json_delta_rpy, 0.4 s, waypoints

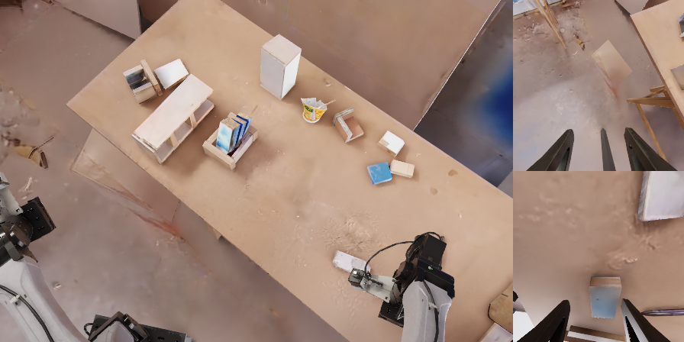R 190 -318 41, -10 -16 -98, 96 -27 -5, 57. L 191 460 205, 43 36 -83, 65 -76 0, 57. Camera 56 -29 1060, 35 7 -93, 20 -98 0

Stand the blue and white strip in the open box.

{"right": {"position": {"x": 9.5, "y": -2.9, "z": -25.1}, "rotation": {"roll": -0.6, "pitch": -1.9, "yaw": 0.0}}, "left": {"position": {"x": -0.6, "y": -0.2, "z": 0.1}, "rotation": {"roll": 0.0, "pitch": 0.2, "yaw": 0.0}}}
